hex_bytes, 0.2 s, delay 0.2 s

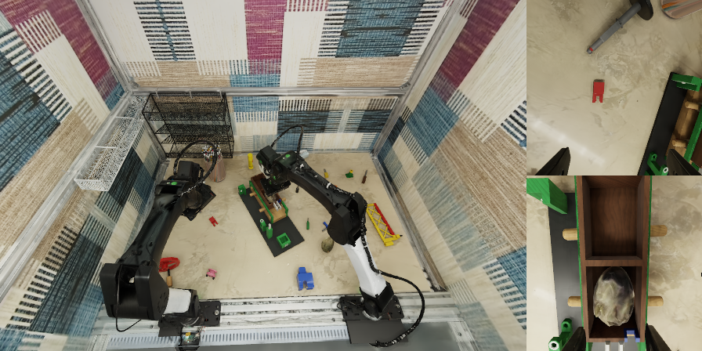R 33 750 523, -13 96 26, 88 0 48, 46. L -227 701 428, 3 92 39, 68 -30 67, 75. Camera 889, 0 78 63, 100 0 0

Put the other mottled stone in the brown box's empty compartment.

7EE7FA7F97F08018297E9800800800800800800343
